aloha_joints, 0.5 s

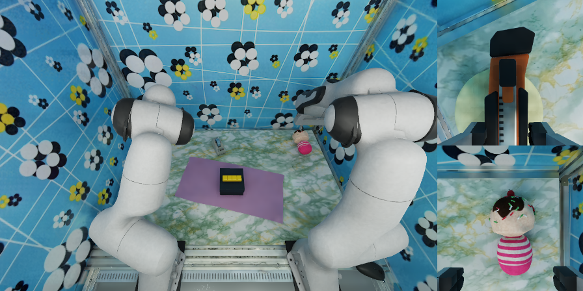R joints 12 23 -25 -115 13 136 24, 589 -431 173, 0 0 -100, 0 -100 0, 78. L joints -23 41 37 -108 -36 137 105, 611 430 82, -1 -1 -100, -43 -90 1, 32. Camera -114 66 881, 63 1 -77, 0 -100 -1
[-0.409, 0.724, 0.646, -1.885, -0.637, 2.386, 1.836, 0.42, 0.203, 0.397, -0.432, -2.015, 0.229, 2.366, 0.421, 1.00]

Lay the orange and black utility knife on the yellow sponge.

[-0.369, 0.798, 0.611, -1.838, -0.667, 2.414, 1.844, 0.35, 0.203, 0.397, -0.432, -2.014, 0.229, 2.366, 0.421, 1.00]
